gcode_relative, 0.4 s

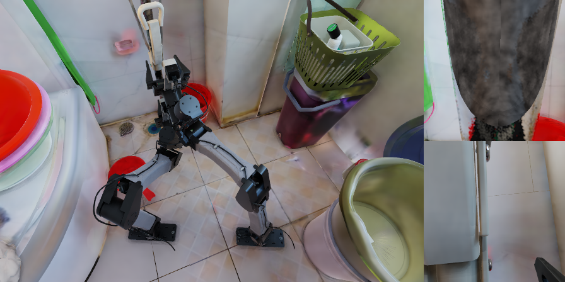R 395 146 578, 78 35 53, 45 -89 -7, 85. L 423 194 375, 86 42 29, 45 -89 -3, 19. Camera -133 -32 957, 55 3 -84, 5 -100 0

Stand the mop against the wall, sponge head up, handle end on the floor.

T1 G91 G1 X7.6 Y6.2 Z-6.0 A0.0 B0.8 C-0.8 S92.0
T2 G91 G1 X-1.0 Y6.6 Z1.5 A-0.9 B-0.2 C1.3 S0.0
